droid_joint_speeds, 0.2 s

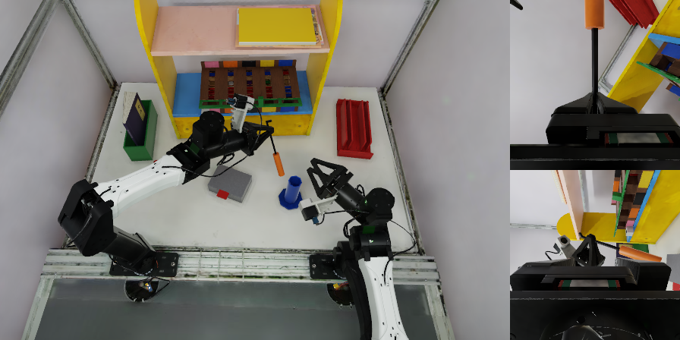R joints 3 15 20 0 -42 -89, 196 -182 286, 71 71 7, 7 3 -100, 50. L joints -44 84 62 13 19 -29, 297 -65 306, 46 -88 -16, 72 47 -50, 6. Camera -198 -24 969, 49 -1 -87, 1 -100 1

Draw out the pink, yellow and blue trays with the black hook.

[0.34, 0.31, 0.07, 0.13, 0.14, -0.56, 0.46, 0.15, -0.08, -0.22, 0.19, 0.01, -0.66, 1.00]
